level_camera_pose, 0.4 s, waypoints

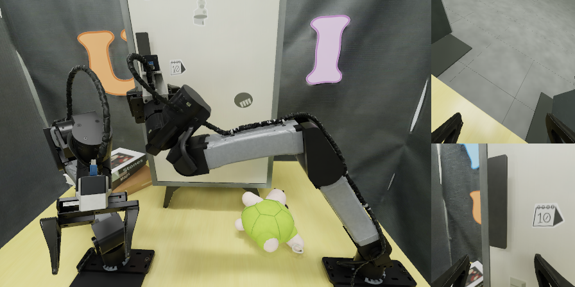R -157 96 554, -28 -32 90, 96 -1 29, 73. L -195 289 238, 25 55 -79, -87 -22 -43, 93. Camera 555, -1 41 91, 100 3 0
R461524388472468590596499529073 L451572310525555421413478457093

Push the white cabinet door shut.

R460525388471468590596497529075 L451572310525555421412478457093
